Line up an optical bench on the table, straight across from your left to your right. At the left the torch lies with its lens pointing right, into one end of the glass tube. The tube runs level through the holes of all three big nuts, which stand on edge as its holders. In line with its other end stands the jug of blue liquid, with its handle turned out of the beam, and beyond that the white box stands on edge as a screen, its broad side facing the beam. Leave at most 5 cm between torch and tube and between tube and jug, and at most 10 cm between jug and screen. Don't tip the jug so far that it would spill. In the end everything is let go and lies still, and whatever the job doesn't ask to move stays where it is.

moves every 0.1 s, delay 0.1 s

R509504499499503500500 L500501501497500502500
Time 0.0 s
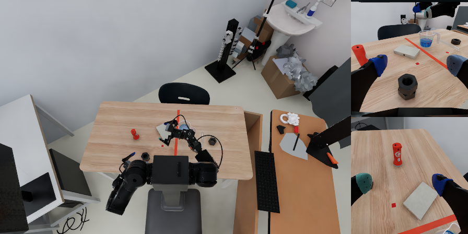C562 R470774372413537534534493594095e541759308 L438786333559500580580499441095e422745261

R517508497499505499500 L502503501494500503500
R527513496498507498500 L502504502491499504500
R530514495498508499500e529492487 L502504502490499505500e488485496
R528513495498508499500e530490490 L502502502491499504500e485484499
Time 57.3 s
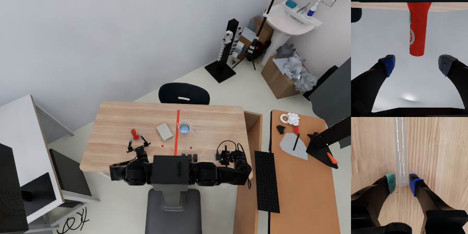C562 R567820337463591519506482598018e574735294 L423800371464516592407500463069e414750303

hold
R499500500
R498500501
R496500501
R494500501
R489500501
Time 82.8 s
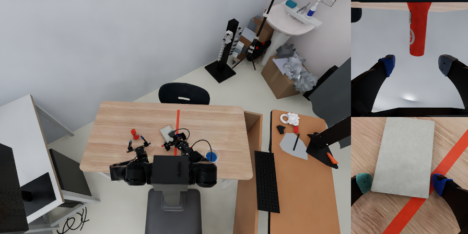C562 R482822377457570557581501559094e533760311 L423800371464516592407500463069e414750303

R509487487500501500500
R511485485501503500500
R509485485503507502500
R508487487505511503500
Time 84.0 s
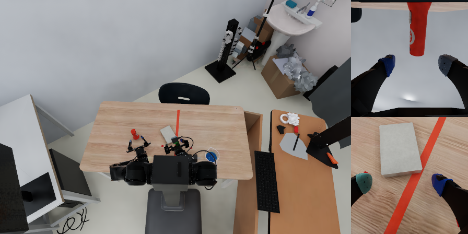C562 R489815368473561575594500534094e537763296 L423800371464516592407500463069e414750303

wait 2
R498504504
R496508507
R492510512
R492511515
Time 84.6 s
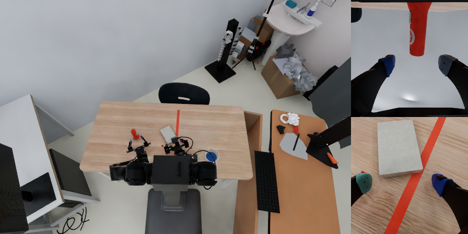C562 R488817370473561574594500534094e535763297 L423800371464516592407500463069e414750303

R493510513500501500500
R496508510
R496506508
R496505508
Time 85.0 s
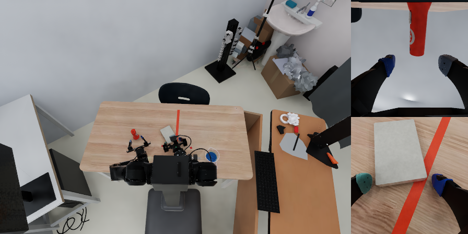C562 R486821374474561575594499534094e530763302 L423800371464516592407500463069e414750303

R496504507
R496504506
R497504506
R496504507
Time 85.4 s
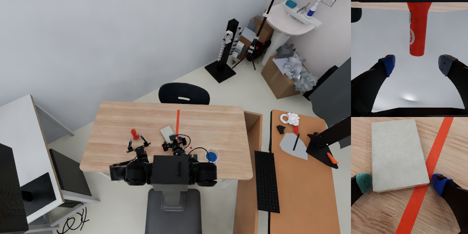C562 R485823376474561575594499534094e527763305 L423800371464516592407500463069e414750303

R497502505e497497511
R498500503e500498508
R499499502
R503501501500501499460
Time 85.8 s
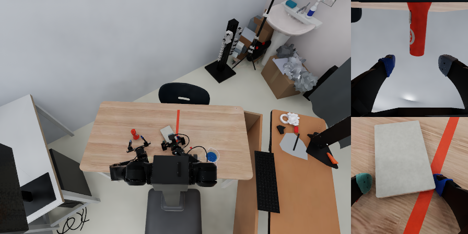C562 R483824377473561574594501534094e525762307 L423800371464516592407500463069e414750303

R502500501500501499460
R501500501501500499460
R501499501501500500460
R501500501500500500460
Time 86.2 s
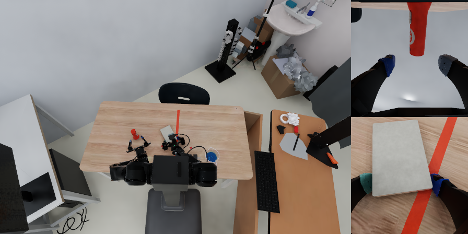C562 R483824378474561575594500533085e526762307 L423800371464516592407500463069e414750303

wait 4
R503495500500500499490
R505490500499499498490
R512483499498497495490
R517479496497495493490
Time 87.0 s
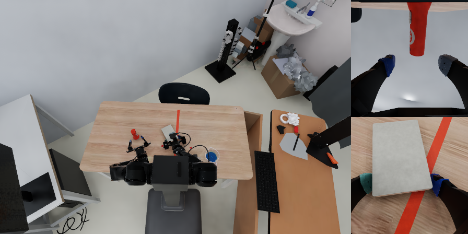C562 R486821378475563573594498533085e529762307 L423800371464516592407500463069e414750303

R528475496496494490490
R534473496495492487490
R534474497495492487490
R530474499496493489490
